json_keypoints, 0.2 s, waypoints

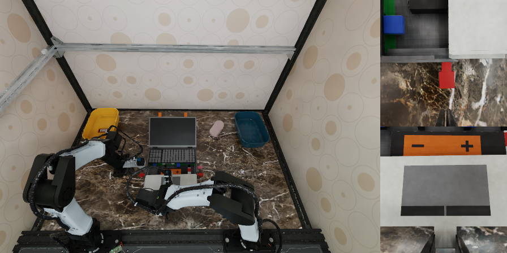R 181 20 43, 55 -4 -83, 0 -100 4, 21. L 280 201 48, -1 -42 -91, -100 1 1, 3. Camera -129 -50 875, 65 -2 -76, -1 -100 2
{"right": {"points": [114.9, 24.0, 142.5, 181.3, 40.2, 41.7, 181.2, -1.1, 43.5]}, "left": {"points": [281.6, 251.0, 156.6, 268.4, 201.0, 47.7, 291.6, 200.7, 47.5]}}

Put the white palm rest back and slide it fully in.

{"right": {"points": [119.9, 19.1, 134.8, 185.8, 31.9, 34.3, 185.5, 3.7, 34.5]}, "left": {"points": [281.6, 250.7, 157.0, 268.4, 201.7, 47.6, 291.2, 201.5, 47.3]}}
